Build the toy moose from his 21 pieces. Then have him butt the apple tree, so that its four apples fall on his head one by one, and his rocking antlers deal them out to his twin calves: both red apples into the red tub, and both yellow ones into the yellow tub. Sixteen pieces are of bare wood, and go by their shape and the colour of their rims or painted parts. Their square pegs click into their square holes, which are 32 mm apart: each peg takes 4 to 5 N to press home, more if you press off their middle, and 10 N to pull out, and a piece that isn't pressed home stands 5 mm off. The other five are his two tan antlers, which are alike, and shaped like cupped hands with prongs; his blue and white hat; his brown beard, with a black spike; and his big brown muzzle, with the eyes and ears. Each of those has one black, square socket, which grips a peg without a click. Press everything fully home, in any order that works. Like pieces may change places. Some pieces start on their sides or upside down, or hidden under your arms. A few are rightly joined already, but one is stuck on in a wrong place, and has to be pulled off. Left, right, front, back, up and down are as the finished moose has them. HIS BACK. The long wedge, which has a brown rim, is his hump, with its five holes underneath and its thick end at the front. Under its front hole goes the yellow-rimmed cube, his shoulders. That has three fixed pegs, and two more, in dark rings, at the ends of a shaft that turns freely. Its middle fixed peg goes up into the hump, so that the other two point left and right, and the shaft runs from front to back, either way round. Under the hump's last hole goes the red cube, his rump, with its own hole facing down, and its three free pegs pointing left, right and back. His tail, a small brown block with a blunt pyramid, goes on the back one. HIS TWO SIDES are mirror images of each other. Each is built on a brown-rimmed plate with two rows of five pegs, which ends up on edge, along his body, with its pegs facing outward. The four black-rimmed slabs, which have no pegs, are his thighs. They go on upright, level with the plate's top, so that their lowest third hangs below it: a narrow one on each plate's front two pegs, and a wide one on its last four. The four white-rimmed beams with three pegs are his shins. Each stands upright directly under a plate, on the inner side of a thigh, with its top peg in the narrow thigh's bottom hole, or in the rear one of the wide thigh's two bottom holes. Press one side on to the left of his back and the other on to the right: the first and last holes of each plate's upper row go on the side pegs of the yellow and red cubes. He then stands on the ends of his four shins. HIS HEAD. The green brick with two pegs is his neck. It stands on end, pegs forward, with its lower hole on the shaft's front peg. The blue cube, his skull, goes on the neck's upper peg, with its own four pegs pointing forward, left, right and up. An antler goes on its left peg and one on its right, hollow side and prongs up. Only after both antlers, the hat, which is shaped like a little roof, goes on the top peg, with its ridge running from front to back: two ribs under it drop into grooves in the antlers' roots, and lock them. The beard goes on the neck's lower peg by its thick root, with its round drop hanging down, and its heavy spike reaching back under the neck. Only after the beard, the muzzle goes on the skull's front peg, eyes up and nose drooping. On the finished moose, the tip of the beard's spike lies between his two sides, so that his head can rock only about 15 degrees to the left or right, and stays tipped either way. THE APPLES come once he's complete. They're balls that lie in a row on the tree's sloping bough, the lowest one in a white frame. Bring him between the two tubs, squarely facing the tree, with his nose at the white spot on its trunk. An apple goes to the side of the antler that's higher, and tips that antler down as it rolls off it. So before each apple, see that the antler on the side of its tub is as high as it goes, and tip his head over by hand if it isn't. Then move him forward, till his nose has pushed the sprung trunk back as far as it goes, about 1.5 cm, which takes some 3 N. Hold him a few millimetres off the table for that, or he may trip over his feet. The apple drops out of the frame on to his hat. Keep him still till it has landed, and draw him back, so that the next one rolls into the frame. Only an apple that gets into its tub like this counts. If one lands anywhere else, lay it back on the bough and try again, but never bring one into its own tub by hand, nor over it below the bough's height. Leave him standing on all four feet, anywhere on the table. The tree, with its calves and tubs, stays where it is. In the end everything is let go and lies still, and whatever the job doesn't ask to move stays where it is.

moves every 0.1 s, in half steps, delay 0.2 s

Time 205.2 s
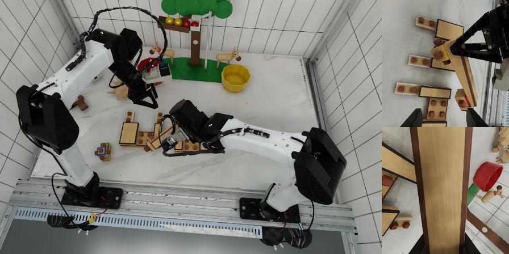C561 R493676354472572564442435548031 L472661361554582479517465408048

R485440515521502516490 L507524425446488508500
R489448513517502513490 L506528421453492509500
R491452509515502513490 L507522435462496507500
R490454507513500513490 L504510452474498504500
